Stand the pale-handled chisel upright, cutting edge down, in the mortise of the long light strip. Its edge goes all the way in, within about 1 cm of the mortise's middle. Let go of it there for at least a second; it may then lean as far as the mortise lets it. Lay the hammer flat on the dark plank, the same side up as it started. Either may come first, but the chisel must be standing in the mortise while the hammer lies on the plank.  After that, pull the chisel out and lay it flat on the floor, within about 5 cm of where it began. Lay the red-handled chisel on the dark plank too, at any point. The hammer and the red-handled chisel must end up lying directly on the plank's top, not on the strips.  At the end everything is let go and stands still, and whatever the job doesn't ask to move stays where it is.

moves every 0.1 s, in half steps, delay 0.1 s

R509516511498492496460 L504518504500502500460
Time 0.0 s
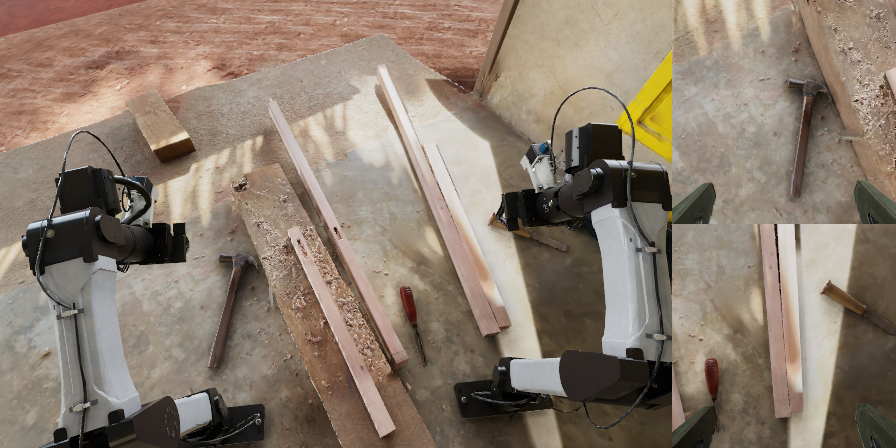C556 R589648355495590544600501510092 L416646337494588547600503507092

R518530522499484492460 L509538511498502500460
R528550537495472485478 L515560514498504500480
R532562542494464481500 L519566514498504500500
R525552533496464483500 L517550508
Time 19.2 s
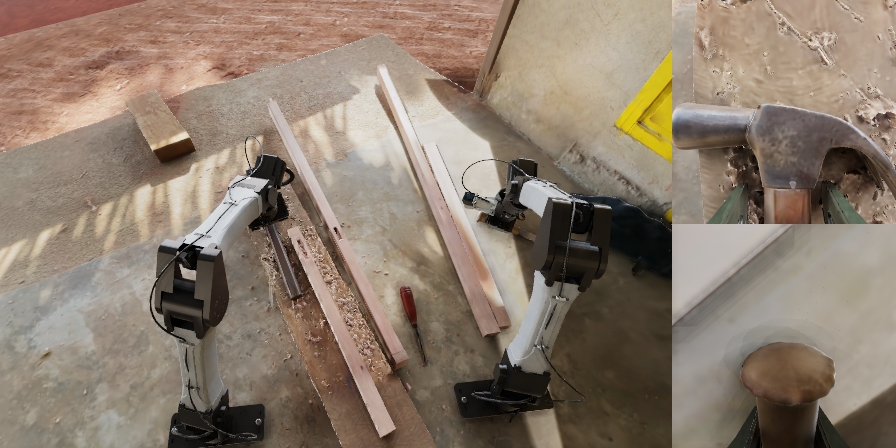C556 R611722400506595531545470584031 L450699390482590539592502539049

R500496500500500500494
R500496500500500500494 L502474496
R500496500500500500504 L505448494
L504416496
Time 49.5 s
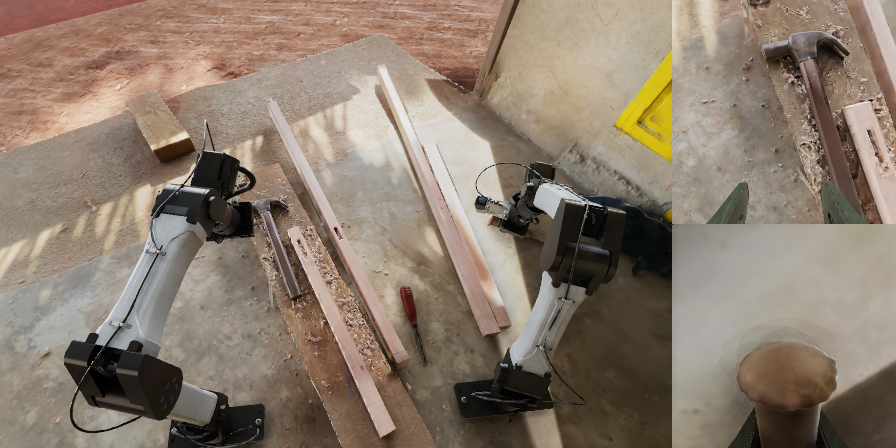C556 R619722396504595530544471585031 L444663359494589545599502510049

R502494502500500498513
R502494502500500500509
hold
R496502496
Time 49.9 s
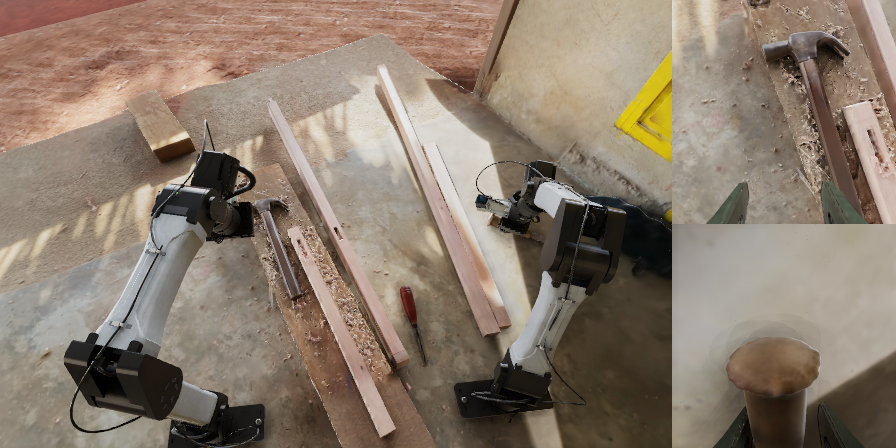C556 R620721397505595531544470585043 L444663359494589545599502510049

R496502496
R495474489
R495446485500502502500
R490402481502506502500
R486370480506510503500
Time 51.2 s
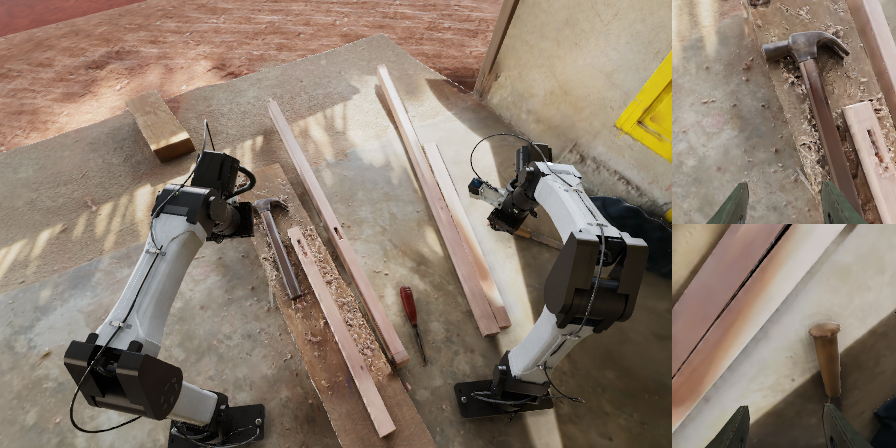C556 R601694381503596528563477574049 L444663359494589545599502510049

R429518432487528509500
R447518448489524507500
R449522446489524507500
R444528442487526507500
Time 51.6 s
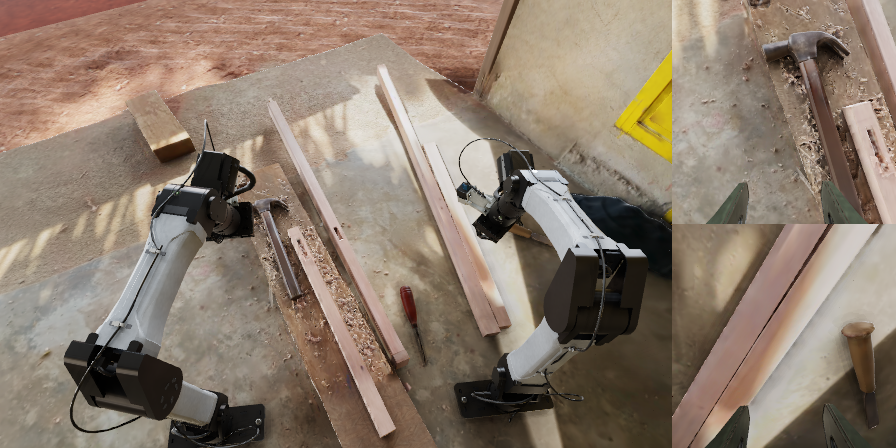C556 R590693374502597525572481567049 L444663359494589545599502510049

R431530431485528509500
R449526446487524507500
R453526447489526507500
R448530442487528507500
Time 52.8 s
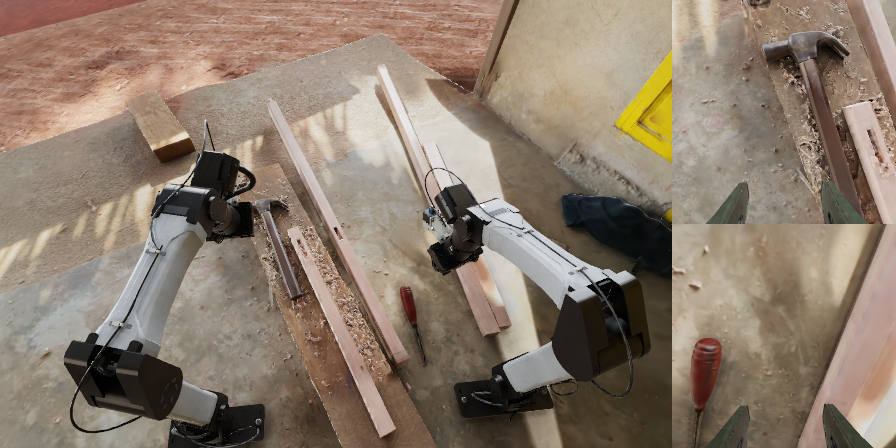C556 R561697353497599516590496543049 L444663359494589545599502510049

R442536442489528505500
R457532451490526503500
R466532458490524503500
R470532461492522503500
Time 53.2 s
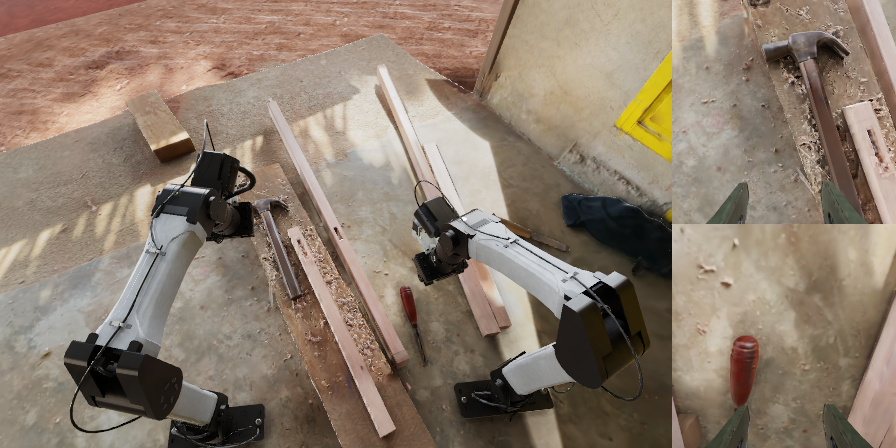C556 R552699346495599514594500533049 L444663359494589545599502510049

R472532461492518501500
R476530461492516501500
R483526468492514501500
R487526471492510499500
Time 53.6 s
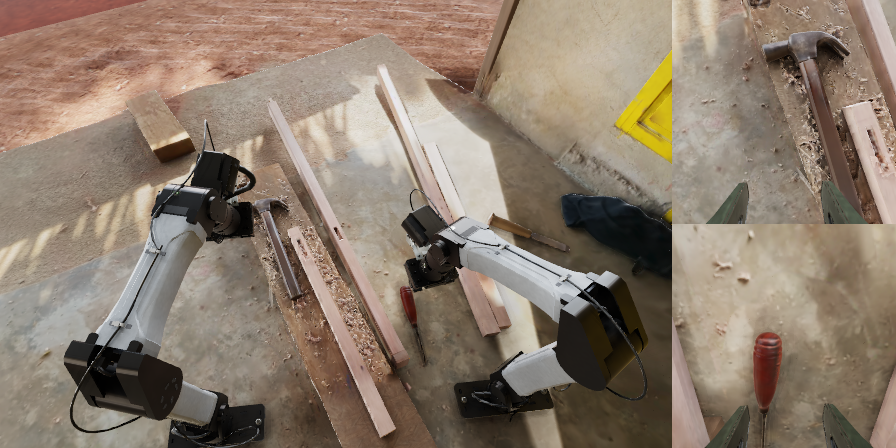C556 R547701343494599513597502525049 L444663359494589545599502510049

R489526473492508499500
R489526475492506499500
R491528475492506499500
R491528473492506499500
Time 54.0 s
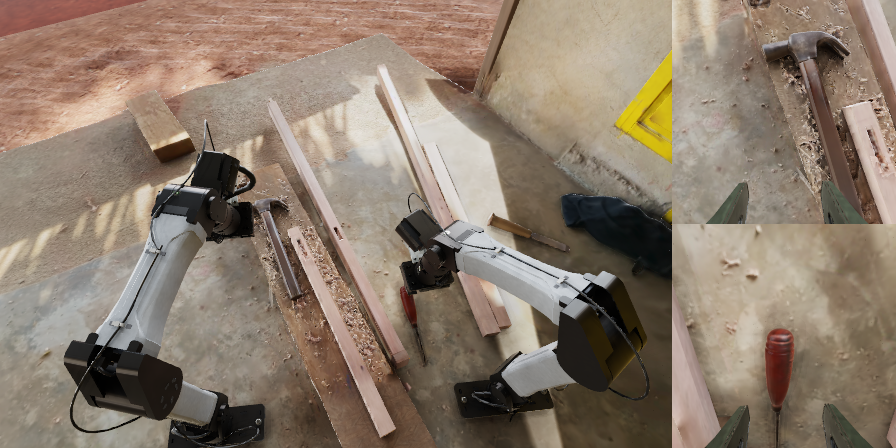C556 R544701341493599513598504521049 L444663359494589545599502510049

R497528476492504497500
R500528478492502497500
R504526482492500497500
R504526482492500497500
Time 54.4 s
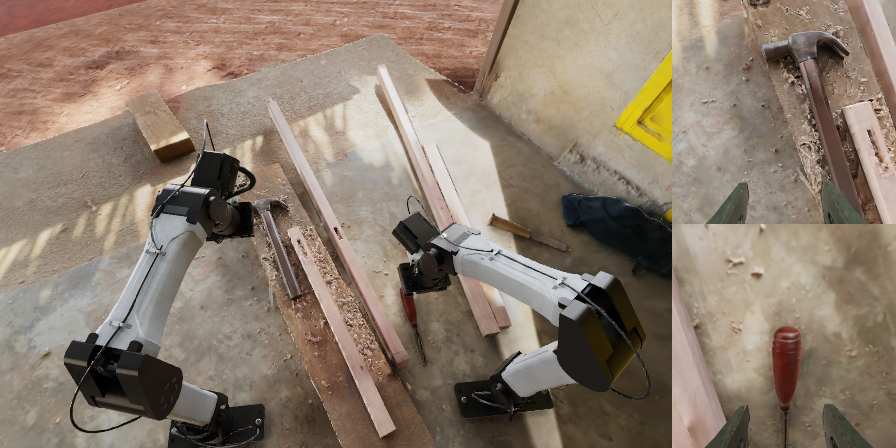C556 R542701340493599513598504518049 L444663359494589545599502510049

R504526482492498497500
R506526483494498497500
R503520486494498497500
R501512492
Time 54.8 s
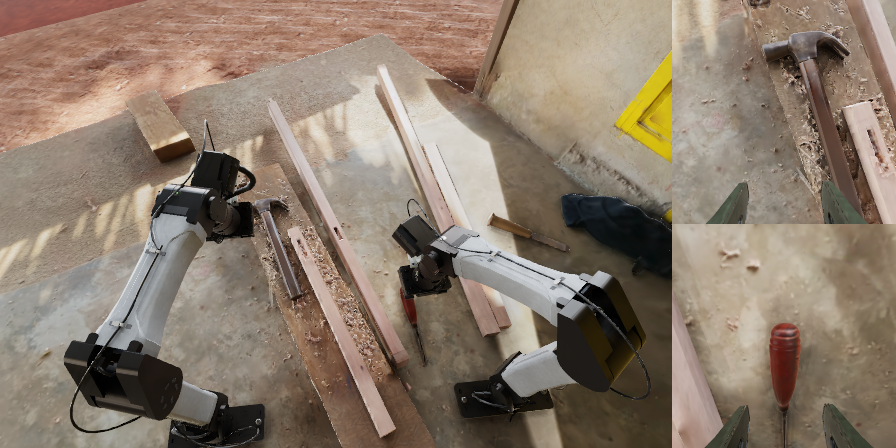C556 R543703339494599511598504518049 L444663359494589545599502510049

R500506496
R500506496
R500506498
R500504500
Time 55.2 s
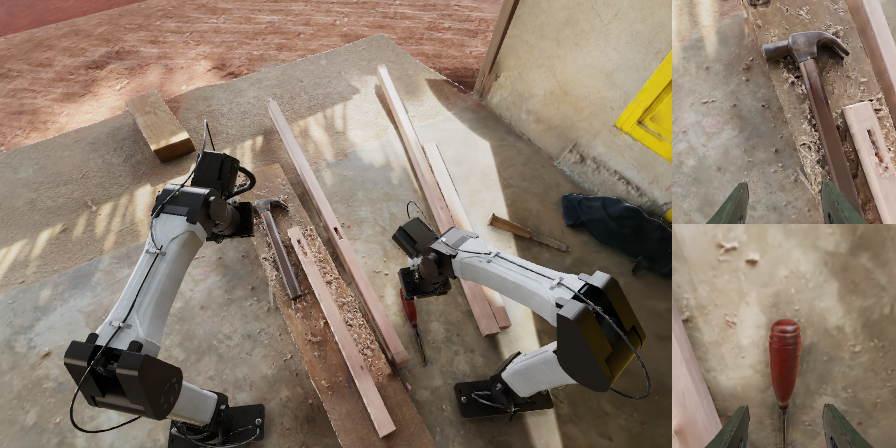C556 R543704338494599511598504519049 L444663359494589545599502510049

R500504500
hold
hold
hold
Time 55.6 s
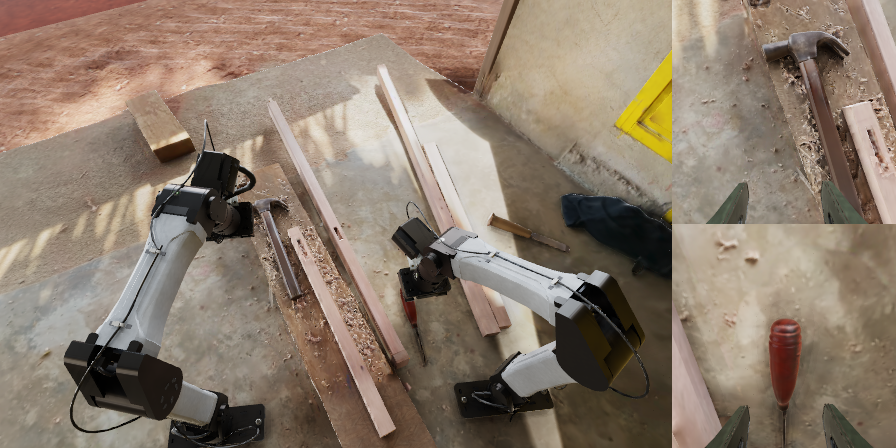C556 R543704338494599510598504519049 L444663359494589545599502510049

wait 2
R498528504
R497552506500502500500
R500564502
R504542496
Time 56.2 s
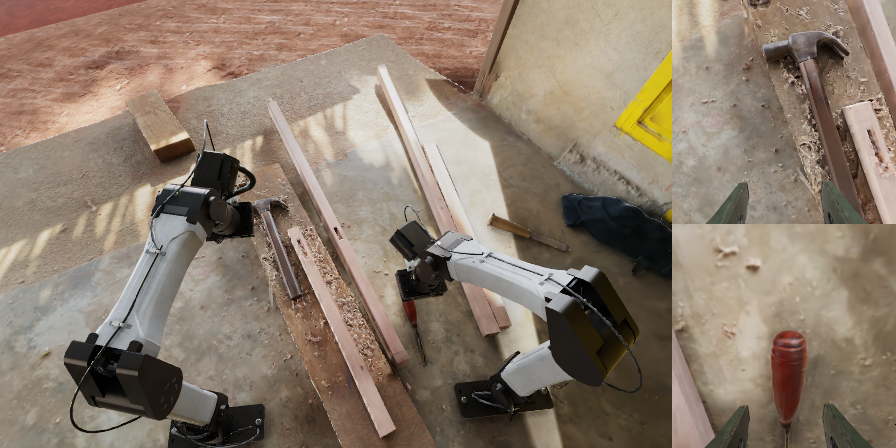C556 R542710339493599511598505519049 L444663359494589545599502510049

R502532500
R500528504
R500530502
R502528498498504498500
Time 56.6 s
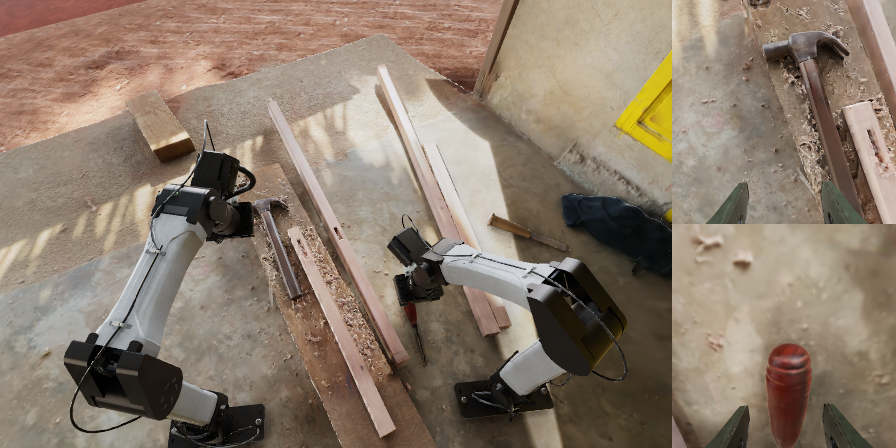C556 R542716339494599511598504519049 L444663359494589545599502510049

R502522500
R502518500
R502518500
R500516502
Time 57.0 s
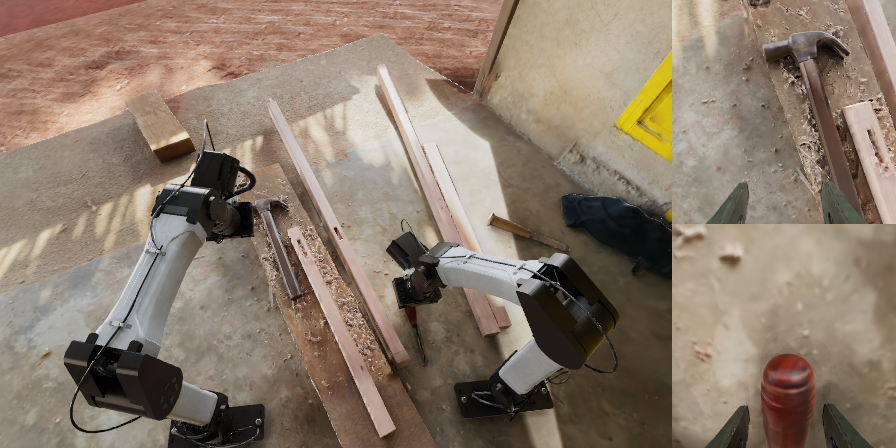C556 R542720340494599510598504518049 L444663359494589545599502510049

R500518502
R502512500
R502506498
hold
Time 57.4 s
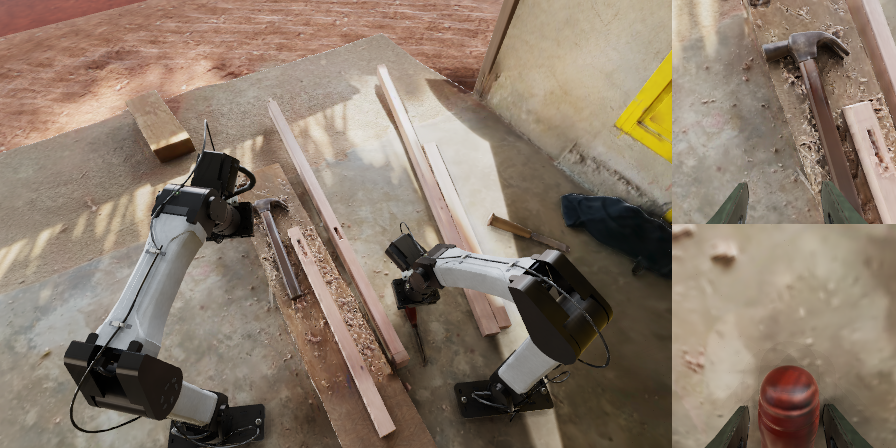C556 R541722340494599510598504517049 L444663359494589545599502510049

hold
R502500500500502500494
R502500500500502500494
R500500500500502500489
R500500502500502500489
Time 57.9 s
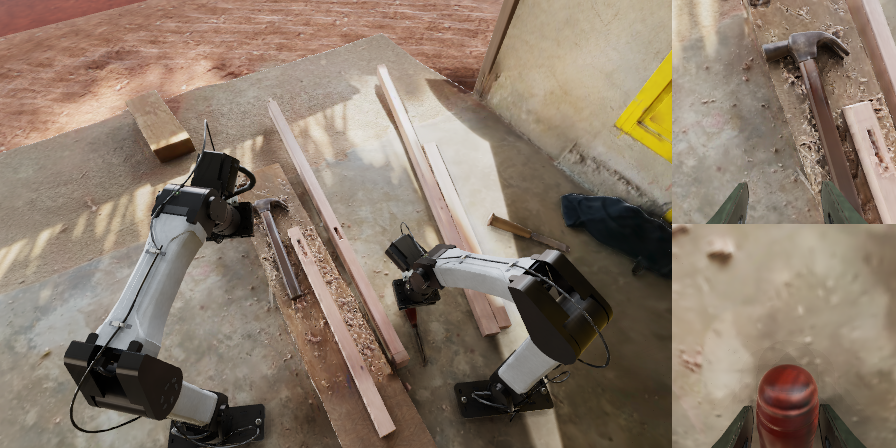C556 R542722340494599510598504517042 L444663359494589545599502510049

R500500502500500500489
R500500500500500500489
R500500500500500500489
R500500500500500500494
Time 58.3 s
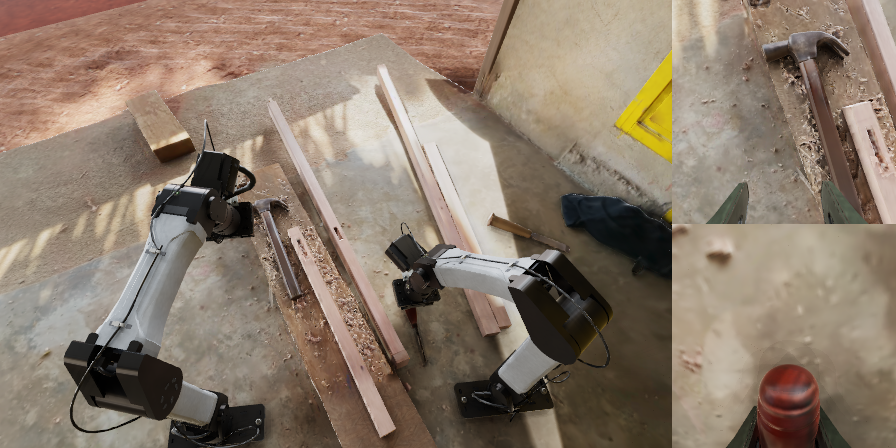C556 R542722340494599510599504517032 L444663359494589545599502510049

R500500502500500500494
R500500500500500500494
R500500500500500500504
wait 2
R500472500500500500490
R500444500
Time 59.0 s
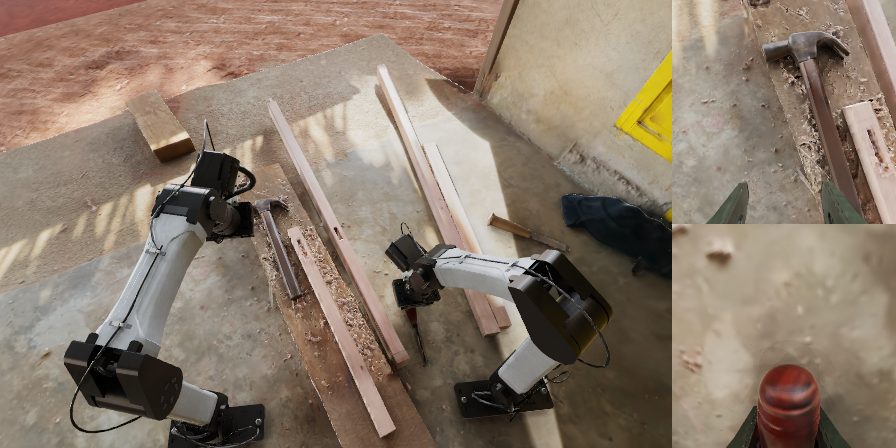C556 R542722339494599510599504517032 L444663359494589545599502510049

R497400506
R481356524511498509490
R466330535519498514490
R465328531519496514490
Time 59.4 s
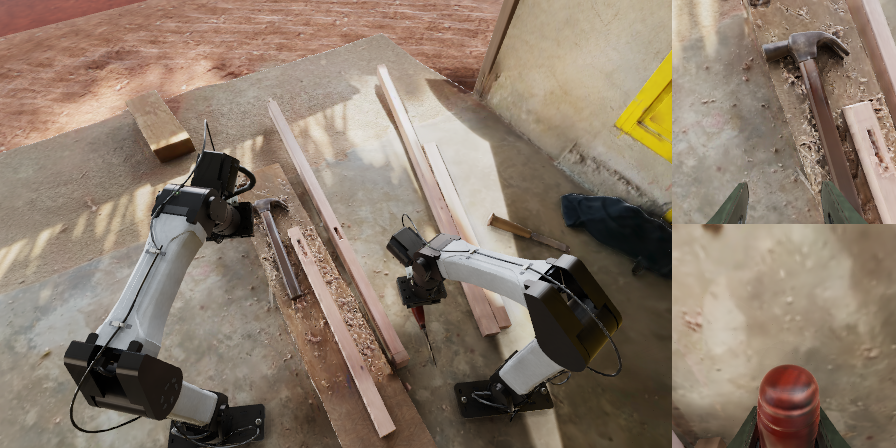C556 R544711336500600503599500516032 L444663359494589545599502510049

R450344513515494512490
R434354501515490512490
R420384492513490511490
R419418488511492509490
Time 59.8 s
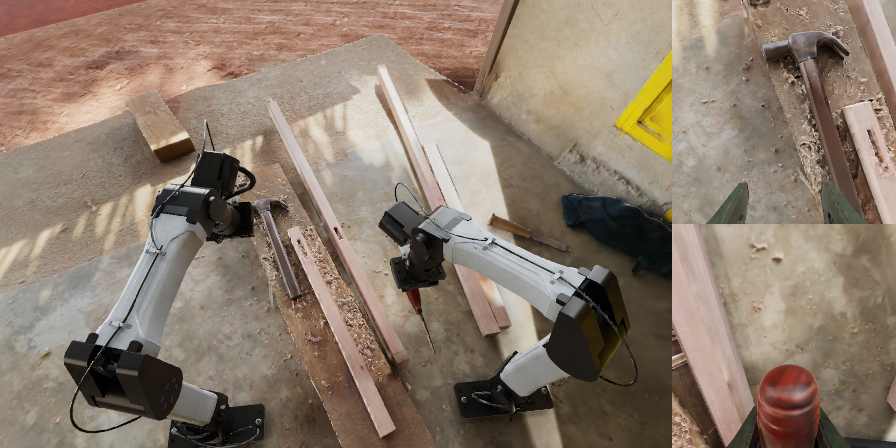C556 R536689337496600506598502522032 L444663359494589545599502510049

R421446484506494505490
R422460480504494502490
R417462481508494503490
R418466479508494505490
